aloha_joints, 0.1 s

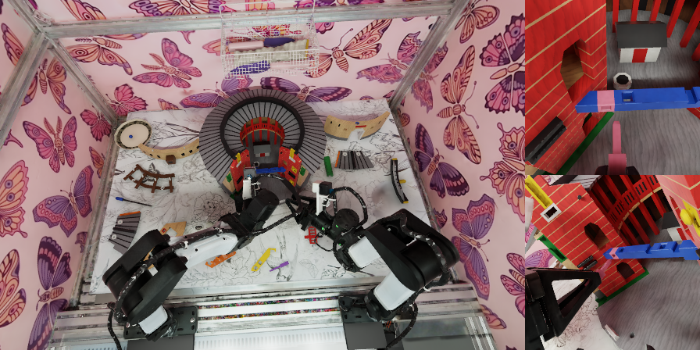R joints 26 103 13 83 -20 31, 305 -93 112, 69 71 -14, 53 -63 -56, 32. L joints -51 107 56 11 -41 -31, 366 25 95, 86 -4 -51, -2 -100 3, 9. Camera 25 7 869, 44 -2 -90, -6 -100 -1
[-0.894, 1.875, 0.970, 0.194, -0.709, -0.536, 0.10, 0.455, 1.803, 0.222, 1.445, -0.348, 0.537, 0.35]

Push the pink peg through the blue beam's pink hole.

[-0.898, 1.917, 0.997, 0.176, -0.766, -0.564, 0.00, 0.452, 1.800, 0.223, 1.452, -0.351, 0.544, 0.37]
